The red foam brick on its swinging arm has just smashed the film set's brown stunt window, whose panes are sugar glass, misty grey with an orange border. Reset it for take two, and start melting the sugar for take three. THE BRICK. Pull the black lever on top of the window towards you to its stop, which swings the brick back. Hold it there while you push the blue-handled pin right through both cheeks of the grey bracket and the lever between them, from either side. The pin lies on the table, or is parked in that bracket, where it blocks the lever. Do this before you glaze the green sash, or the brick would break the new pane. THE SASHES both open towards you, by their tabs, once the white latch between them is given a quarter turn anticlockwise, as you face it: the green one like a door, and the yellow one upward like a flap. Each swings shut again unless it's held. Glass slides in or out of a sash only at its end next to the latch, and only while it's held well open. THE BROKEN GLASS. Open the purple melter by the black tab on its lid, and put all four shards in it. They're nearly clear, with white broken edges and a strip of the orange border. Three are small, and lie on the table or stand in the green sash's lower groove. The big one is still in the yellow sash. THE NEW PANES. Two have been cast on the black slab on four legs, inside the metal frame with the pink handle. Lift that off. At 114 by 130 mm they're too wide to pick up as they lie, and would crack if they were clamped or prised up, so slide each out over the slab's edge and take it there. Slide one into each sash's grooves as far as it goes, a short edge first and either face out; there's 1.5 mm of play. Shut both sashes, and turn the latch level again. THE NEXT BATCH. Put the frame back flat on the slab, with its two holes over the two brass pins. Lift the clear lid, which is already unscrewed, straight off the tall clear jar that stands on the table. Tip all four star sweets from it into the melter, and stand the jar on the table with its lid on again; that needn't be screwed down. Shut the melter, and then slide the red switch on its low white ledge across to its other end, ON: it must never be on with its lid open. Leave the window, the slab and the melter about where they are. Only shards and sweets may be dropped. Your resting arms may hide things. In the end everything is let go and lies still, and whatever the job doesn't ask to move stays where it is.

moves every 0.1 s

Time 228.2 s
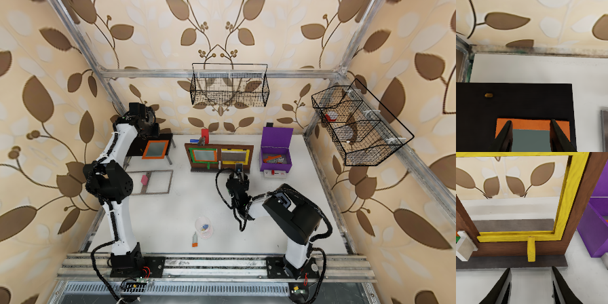C551 R513680364504527596600499496041 L402657413495579561600503504037

L502527498492501498500
L502526499493501498500
L502526500493501498500
L502526500494501498500
L502526500494501498500
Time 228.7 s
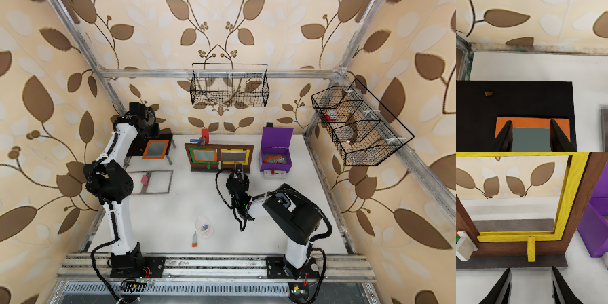C551 R513680364504527596600499496041 L402658413495580560600503504037

L502526500494501498500
L502526500494501498500
L502526500494501498500
L502526500494501498500
L502525500494501498500
L502524500494501498500
L501517500496501498500
L501509500
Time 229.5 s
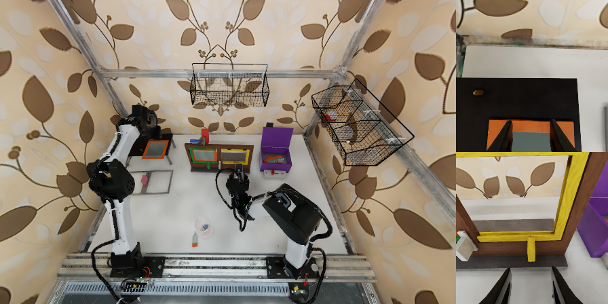C551 R513680364504527596600499496041 L403663413497582557600502503037

L501504500
L500504500
L500504500
L500504500
L500504500
L500504500
L499504500
L499504500
